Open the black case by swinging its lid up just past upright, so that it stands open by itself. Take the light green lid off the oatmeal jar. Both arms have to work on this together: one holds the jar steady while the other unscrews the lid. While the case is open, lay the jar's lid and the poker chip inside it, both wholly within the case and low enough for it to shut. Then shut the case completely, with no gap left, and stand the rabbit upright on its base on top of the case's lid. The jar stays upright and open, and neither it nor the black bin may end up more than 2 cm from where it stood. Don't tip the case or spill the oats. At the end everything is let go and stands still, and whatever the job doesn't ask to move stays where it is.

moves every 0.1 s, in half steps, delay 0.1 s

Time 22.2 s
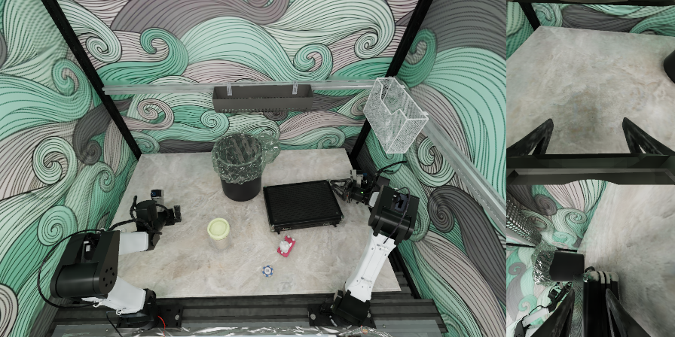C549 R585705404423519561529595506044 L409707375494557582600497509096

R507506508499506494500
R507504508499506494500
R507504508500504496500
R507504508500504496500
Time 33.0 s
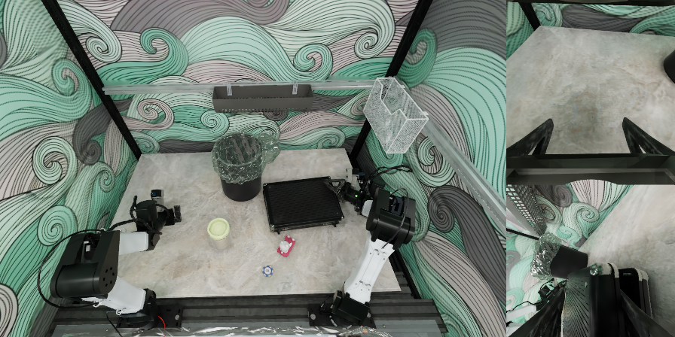C549 R577699399425514565537590523071 L409707375494557582600497509096

R541524516499512494495
R546530515499512494493
R542530517499512494493
R535520512501512495493
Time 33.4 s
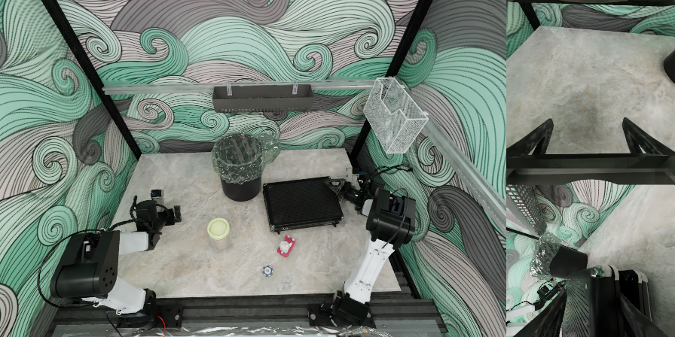C549 R577699400425514565538589524064 L409707375494557582600497509096

R528506512505510493493
R527500510507510492493
R527494510509508492493
R528492509511508491493
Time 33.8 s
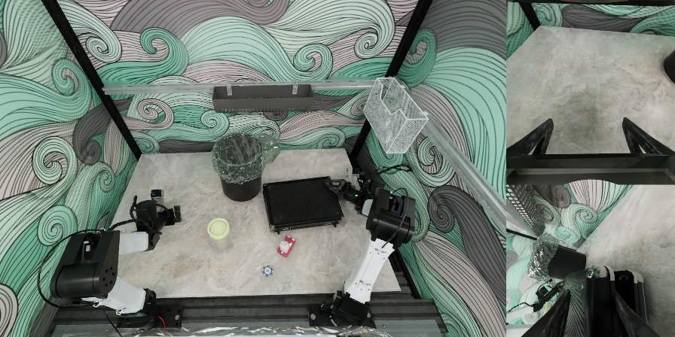C549 R578700400426515565538589523054 L409707375494557582600497509096

R526490508511506491493
R526488508512506493493
R525486507514504492493
R525486507514504492493
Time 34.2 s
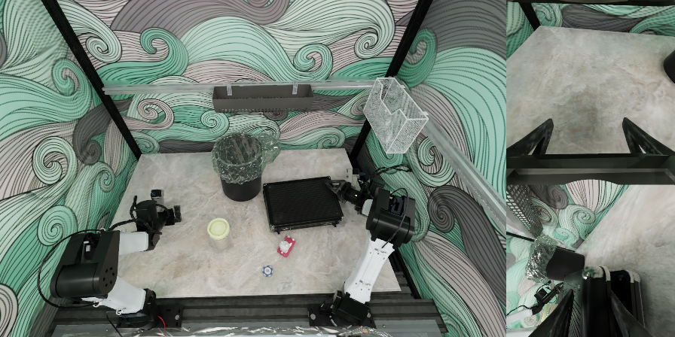C549 R578701401427517567539590520044 L409707375494557582600497509096

R522484506515502494493
R522482506515502494493
R522482506515502494495
R536502511515508489495
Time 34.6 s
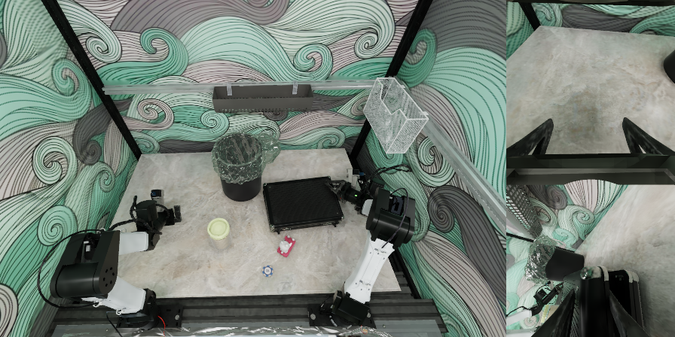C549 R578701401427517567539590520043 L409707375494557582600497509096

R549522518514512485506
R545504518519510485500
R539486517523506484500
R535462510528504481500
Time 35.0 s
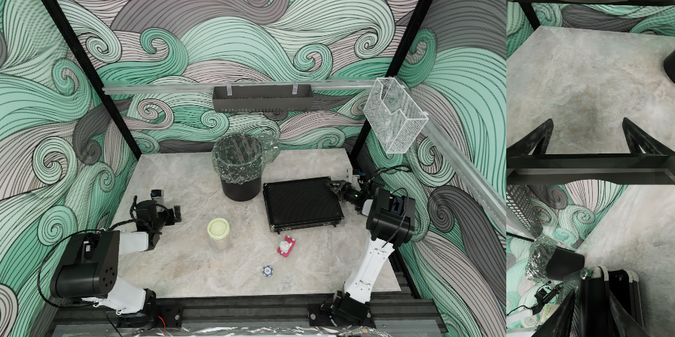C549 R578701401427516566539590521043 L409707375494557582600497509096

R535438501533502481500
R536424498543502478500
R538410494551504476500
R539416491556504477500
R536422491559504478500
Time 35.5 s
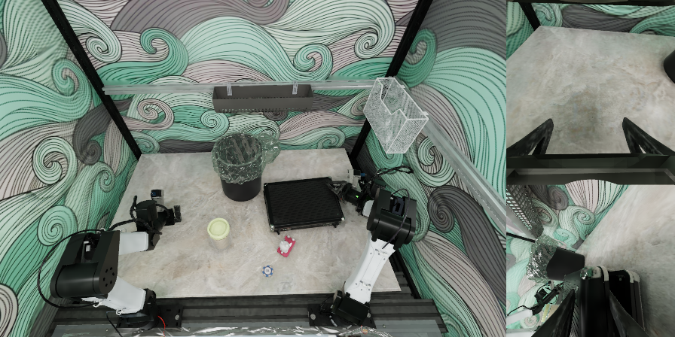C549 R579700399428516567539590521043 L409707375494557582600497509096

R535416489565504477500
R534412487568504475500
R533408486569504472500
R533406486569504467500
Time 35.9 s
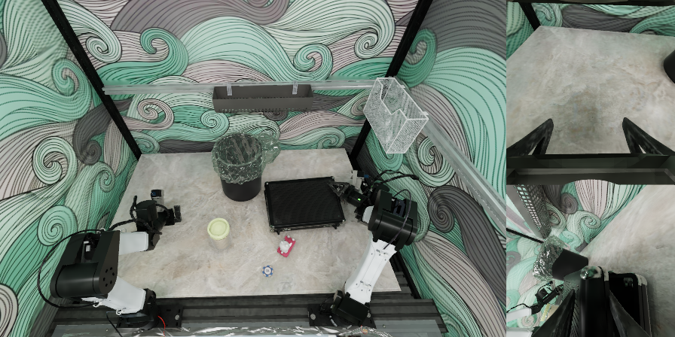C549 R580696397429508570539587529043 L409707375494557582600497509096

R533418490561504470500
R532430495554504469500
R532438500549506469500
R532444503548508470500
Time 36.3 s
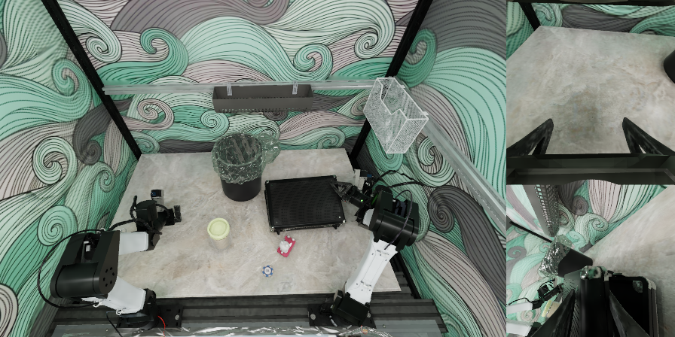C549 R580692395428503569538585537043 L409707375494557582600497509096

R533444504548508470500
R533446504546508471500
R533446504546510471500
R531448505546510471500
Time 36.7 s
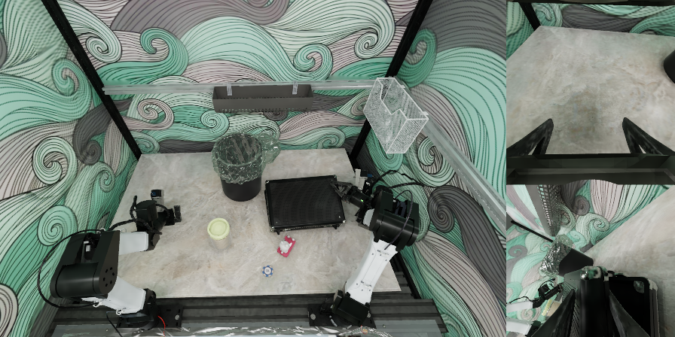C549 R580691395428502569538584538043 L409707375494557582600497509096

R532448507544510472500
R532450507543510471500
R532450507543510471500
R532452507543510471500
